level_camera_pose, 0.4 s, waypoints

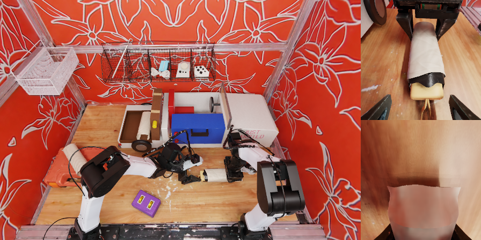R 224 851 375, -5 100 -2, 0 -2 -100, 57. L 73 831 383, 87 48 -1, 1 -3 -100, 75. Camera 874, -1 76 65, 100 1 0
R556713344495600498500498400057 L518708346587548499501497400075

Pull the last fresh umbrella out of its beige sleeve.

R556712345497600499501499400017 L518706345588547498499498400075
